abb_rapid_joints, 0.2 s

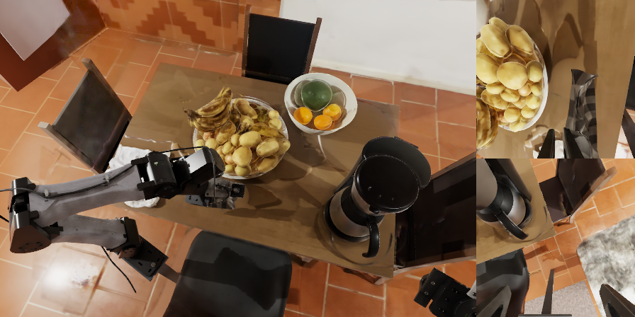R joints -13 77 100 -85 -6 -11, 277 -355 313, 47 0 -88, 0 -100 -1, 92. L joints -34 67 58 -52 -9 37, 251 178 170, 48 -13 -87, -83 -39 -40, 10. Camera 21 -54 934, 38 26 -89, 57 -82 0
T_ROB_R: MoveAbsJ [-13.2,76.8,99.9,-84.6,-5.6,-11.4], vmax, fine, tool0;
T_ROB_R: g_MoveTo 92.0;
T_ROB_L: MoveAbsJ [-34.2,66.7,57.5,-52.1,-8.8,37.1], vmax, fine, tool0;
T_ROB_L: g_MoveTo 9.9;

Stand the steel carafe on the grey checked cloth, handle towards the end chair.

T_ROB_L: g_MoveTo 0.0;
